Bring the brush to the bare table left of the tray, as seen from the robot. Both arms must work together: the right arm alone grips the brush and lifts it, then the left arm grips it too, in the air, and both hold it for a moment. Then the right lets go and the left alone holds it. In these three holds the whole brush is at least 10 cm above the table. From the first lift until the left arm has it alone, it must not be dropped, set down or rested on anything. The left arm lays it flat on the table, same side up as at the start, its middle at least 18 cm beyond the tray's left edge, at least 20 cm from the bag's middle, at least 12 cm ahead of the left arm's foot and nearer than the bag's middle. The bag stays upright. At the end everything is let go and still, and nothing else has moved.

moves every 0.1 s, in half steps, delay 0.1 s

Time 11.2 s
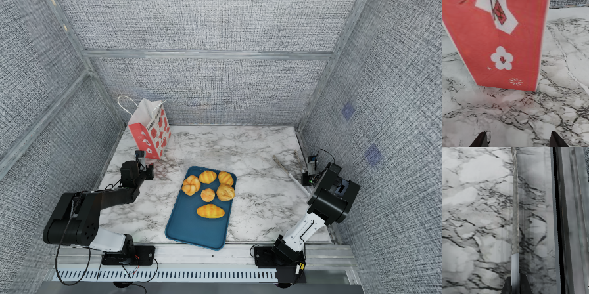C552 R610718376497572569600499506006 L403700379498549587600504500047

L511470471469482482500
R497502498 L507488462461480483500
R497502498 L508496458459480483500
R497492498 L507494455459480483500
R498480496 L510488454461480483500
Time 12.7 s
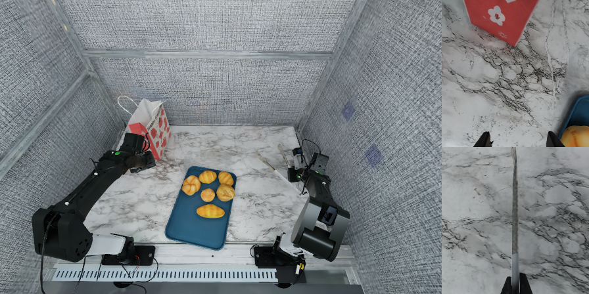C552 R577695368486574566598500520006 L415681365501587550593481532046

R365456466506486499496 L527492446460482481500
R367458467508488498496 L528492444459482483500
R370462470507488500496 L530492446459482483500
R371464472509490501496 L530492446459482483500
R371466475509490501496 L530492446459482483500
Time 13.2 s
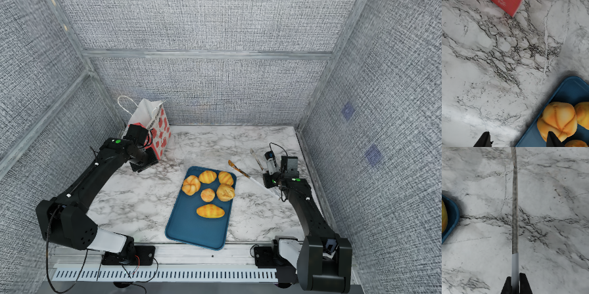C552 R541691358474576560592500540006 L421677360508595532586478546046

R370466477511492502496 L531492444459482483500
R372466478511492502496 L533492445459482483500
R370462481512492503496 L535492444459482483500
R367458489513492506496 L537494445459482483500
R360450496516492508496 L537494445459482483500
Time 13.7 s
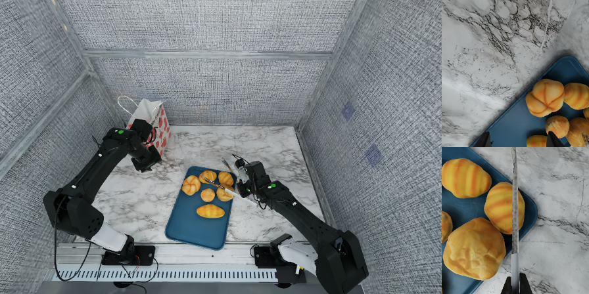C552 R512693348467579551583499556006 L428674355516598515579478557046

R355444500519492512496 L537494445459482483500
R350440502521492516496 L536494447457482485500
R344438503520490517496 L539494449456482484500
R338436501520488520496 L539494449456482484500
R332436500519486522496 L536496451459484486500
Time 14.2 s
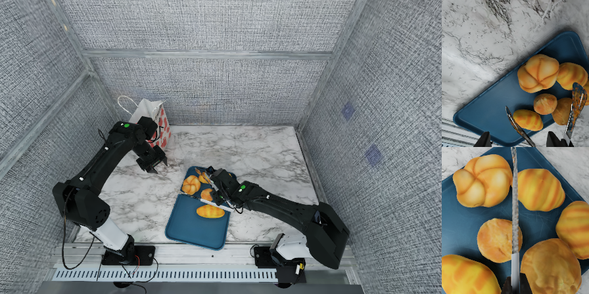C552 R486693341462580546574497567005 L435673352525597501572481567046

R330438496517486522496 L530496453464484486500
R349440499515488521496 L522496457470488491500
R367440501515490521496 L516496463474490493500
R401442506515494521496 L510496469479494496500
R421444509513496520496 L505496473482496498500
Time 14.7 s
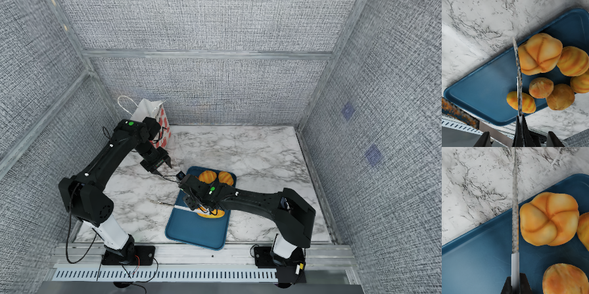C552 R460692336455579541565497576005 L440673348532594492567483573046

R446446513512500519496 L503496473484496499500
R459446519512502519496 L502496475485496502500
R468446517512504519496 L501496477485498502500
R469448518512502519496 L500498478487498501500
R469448518512502519496 L499500483490498501500
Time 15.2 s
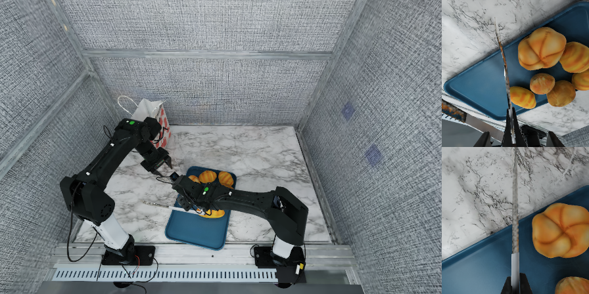C552 R457692336454579541564497577005 L440672346532594488566487574046

R470448517512502519496 L499500487
R473452516511502516496 L499502494
R479464510509502513496
R487476506505502508496
R496488502
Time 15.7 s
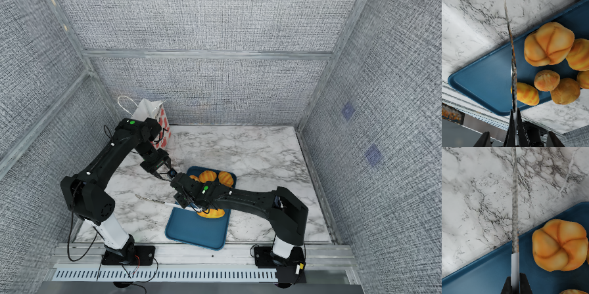C552 R454686338449573545565498576005 L440672345532594486565489575046

R500496500
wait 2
L503504499499502502500
L507508497497502505500
L510514495494502506500
L510520495492502509500
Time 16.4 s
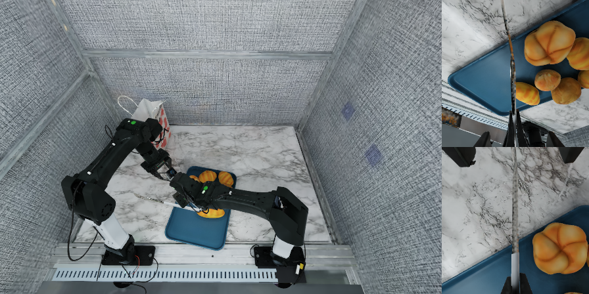C552 R453686339449573546565498576005 L441673345531594484566490574046

L506526494494500510500
L503532495492500512500
L500538496495498511500
L499542502496498510500
L497532505500498507500
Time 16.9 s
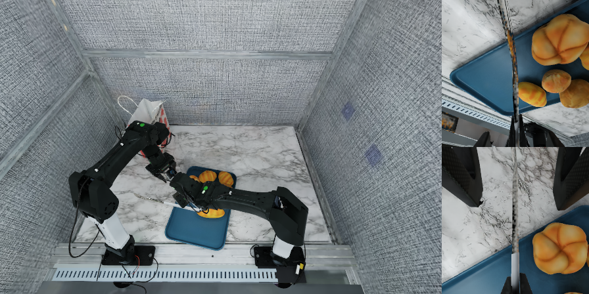C552 R453686339449573546565498576005 L444678342528593478567498574046

L496528510503500507500
L498526511504500505500
L497528508
L497524508
L496522510
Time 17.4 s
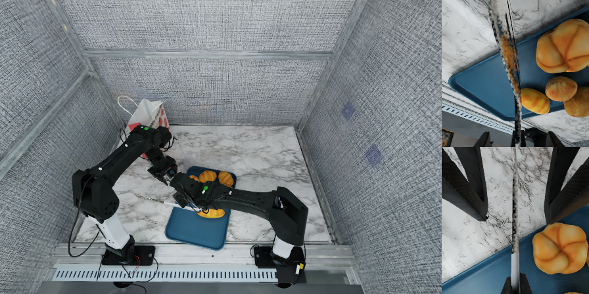C552 R454686339449573546565498576005 L444683342527594477567499574046

L496522510
L495524508
L496524507
L496518507
L496512507
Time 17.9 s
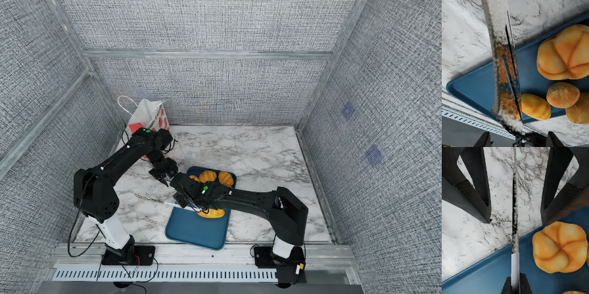C552 R454686338450574545565498576005 L444686343526594477567499574046

R497496501 L496506507
R497496501 L497504505
R497496501 L495504504
R497496501 L495504504
R497496501 L496502502
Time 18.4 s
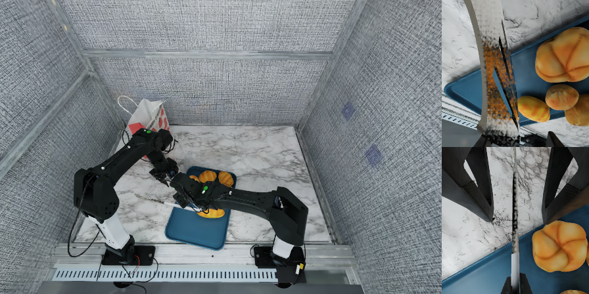C552 R454686338450574545565498576005 L444687343526594478567499574046

R497496501
hold
hold
L500500500500500500460
L500500500500500500460
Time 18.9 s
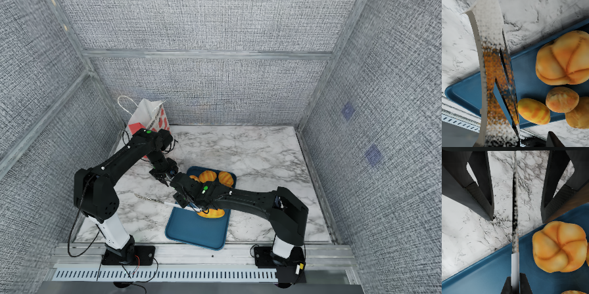C552 R454686338449573545565498576005 L443687343525594479567499574025

L500500500500500500475
L500500500501500498495
hold
hold
hold
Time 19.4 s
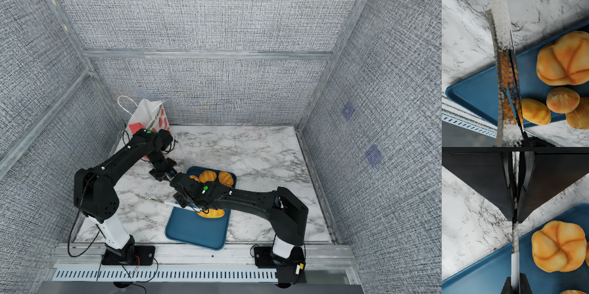C552 R454686338450574545566498575005 L443687343525594478567499574005

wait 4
R497496501
R497496501
R497496501
hold
R497496501
hold
R497496501
hold
hold
R499498502502500501530
R499498502502500501530
R501502498500500500521
R510518495496500491500 L499498494
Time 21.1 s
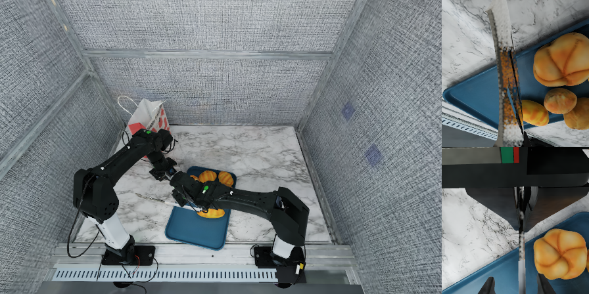C552 R452682339445569547565500576034 L443687344526595481567497574005

R516530494494500487500 L498498492
R516532494494500487500 L498498492
R514530492496500488500 L498498492
R510526495496500491500 L498498492
R510512495497500493500 L500498493
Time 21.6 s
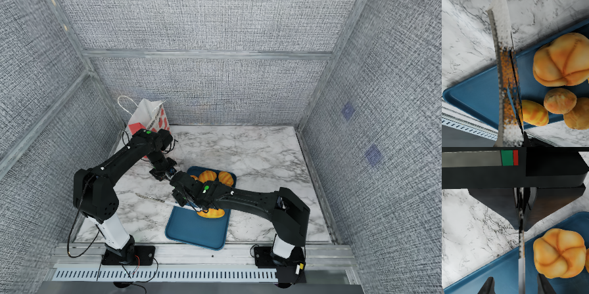C552 R453683339447571546565499576034 L443687344525595480567498574005

R509498496497500493500 L500498496
R520472494
R529446492
R559432485
R589424483
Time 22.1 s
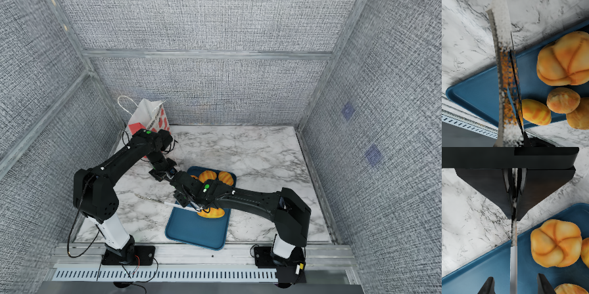C552 R457680337450574545565498576034 L443687343525595479567499574005

R604444481 L475498506500504500496
R611482485 L450496508500508500496
R594516491498500492500 L402496513500516500496
R572528491498498492500 L365494519502522501496
R542522494499498494500 L343498519503530502496
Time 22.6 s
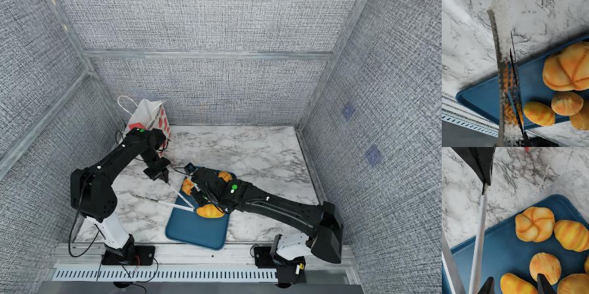C552 R475672333448572546565499576034 L428686346526594479569498573005

R523514498 L338502516502538504496
R511506502 L340518512500544504496
R510508504 L343534512495546504496
R508508505 L354564509495546504496
R508508505 L366586510496544502496
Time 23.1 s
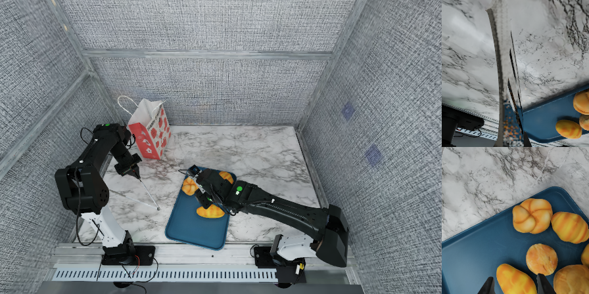C552 R476672333448573545565499576034 L399689349522595477578497562005

R507504504 L400606508499542502496
L430620510501538503496
R499496502 L459614509501532503496
R499496502 L473600513504526505496
L479580515504520505496
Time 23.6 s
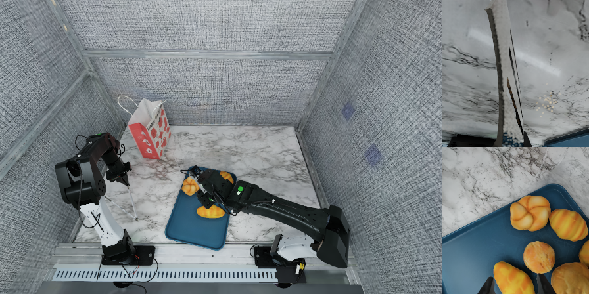C552 R477673333449573545565499576034 L386707349519594472588497548005

L484568511504516505496
L486556510502512504496
L491550504500510504496
L492542502498508503496
L491538499498506503496
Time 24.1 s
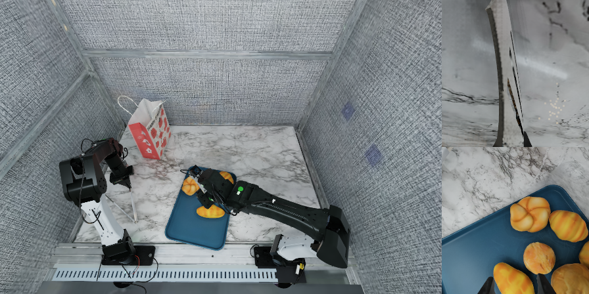C552 R477673333448572545565499576034 L384714351516595474591496542005

L492532497496506502496
L493528496496504502496
L494524494496504502496
L494524494495504504496
L495522492495502504496
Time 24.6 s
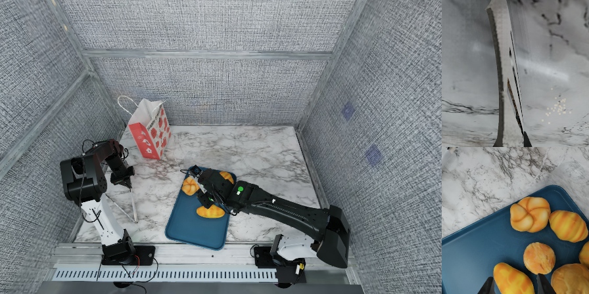C552 R477673333448572545565499576034 L384715351516595474591496541005

L494522494493502503496
L495518492
L498512496
L498504499
hold
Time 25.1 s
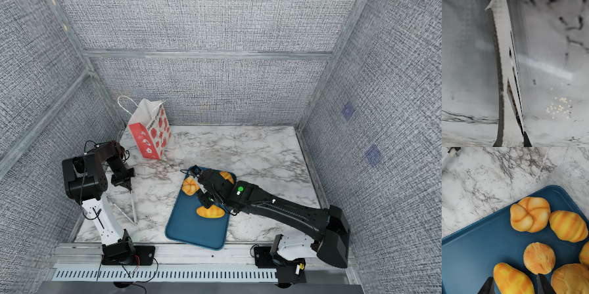C552 R477673333448572545565499576034 L383718351514595472591498540005

hold
hold
hold
L500498500501500498540
L501496498501500498540
L501494498500500500528
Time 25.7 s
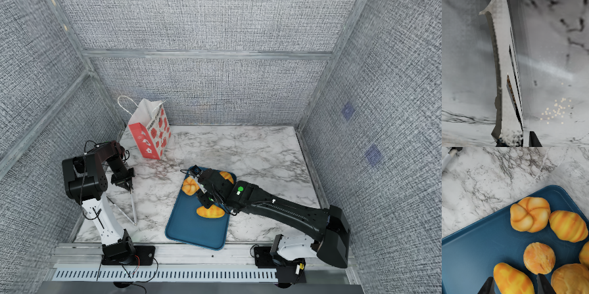C552 R477673333448572545565499576034 L383718351514595472592498540044

L500494500
L501480498
L501468498
L503440499
L502416501
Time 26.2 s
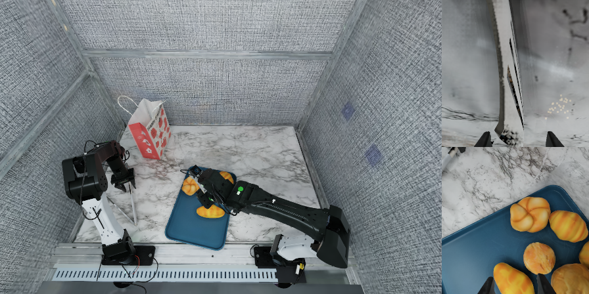C552 R477673333448572545565499576034 L384717350515594469592499540046

L506394499
L511382490
L515396484
L517416480
L513446482
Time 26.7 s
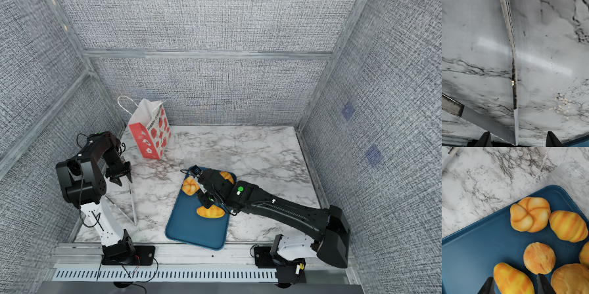C552 R477673333448572545565499576034 L385701349514595471592499539046

L509466489
L505474496
L503476502506496502500
L502476504506496502500
L502476504506496502500
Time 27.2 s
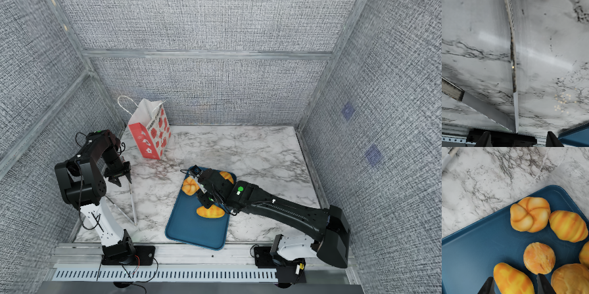C552 R477673333448572545565499576034 L386699348514594469592499539046

L502478504506496502500
L502484504506498502500
L502494501
hold
hold
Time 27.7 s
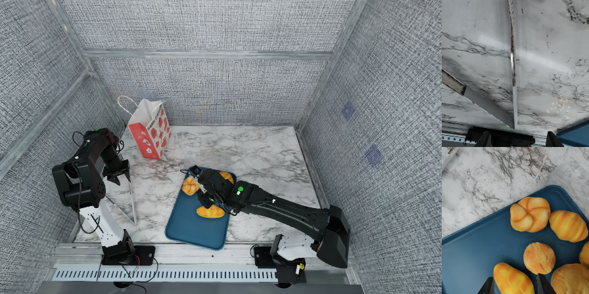C552 R477673333448572545565499576034 L386696348513595472592499540046

hold
hold
hold
hold
hold
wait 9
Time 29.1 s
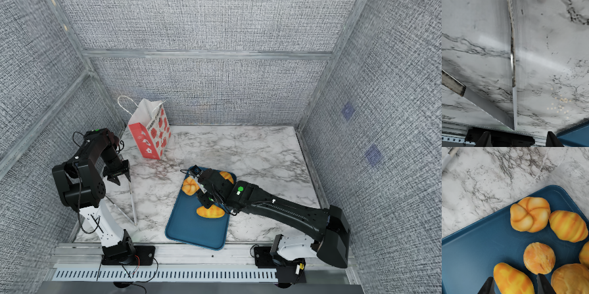C552 R477673333448572545565499576034 L386697348513595472592499540046

hold
hold
hold
hold
hold
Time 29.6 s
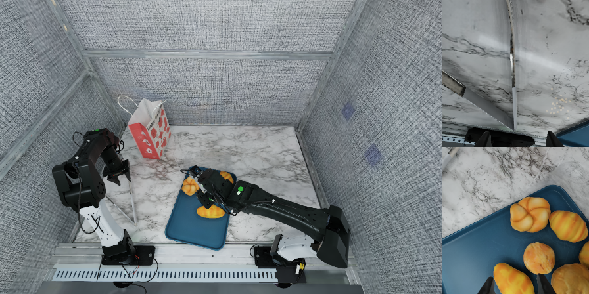C552 R477673333448572545565499576034 L386697348513595472592499540046

done
